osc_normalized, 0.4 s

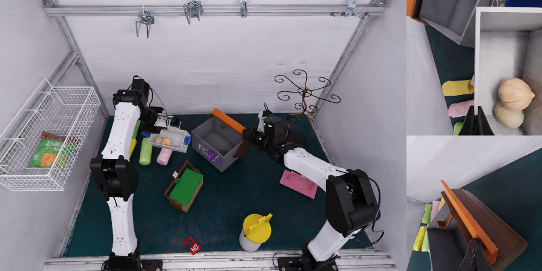R 476 -125 186, 78 42 -47, 5 -78 -62, 0. L 473 212 225, 30 -40 -87, -87 26 -42, 3. Camera -133 63 875, 65 -1 -76, -2 -100 0

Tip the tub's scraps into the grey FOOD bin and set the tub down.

[0.000, 0.000, 0.000, 0.000, 0.000, 0.000, 1.00, 0.011, -0.057, 0.019, -0.004, -0.022, -0.035, 1.00]
